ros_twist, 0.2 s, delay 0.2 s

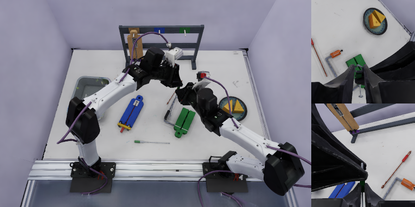R 311 -88 204, 87 42 -26, 26 -84 -48, 7. L 337 -89 232, 29 -81 -50, -73 -53 43, 17. Camera -148 8 966, 46 1 -89, 0 -100 -1

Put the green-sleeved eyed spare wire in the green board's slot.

right_twist: {linear: {x: 0.004, y: -0.001, z: -0.001}, angular: {x: 0.00, y: 0.00, z: 0.00}}
right_gripper: {position: 0.000}
left_twist: {linear: {x: -0.025, y: 0.057, z: 0.035}, angular: {x: 0.00, y: 0.00, z: 0.00}}
left_gripper: {position: 0.034}
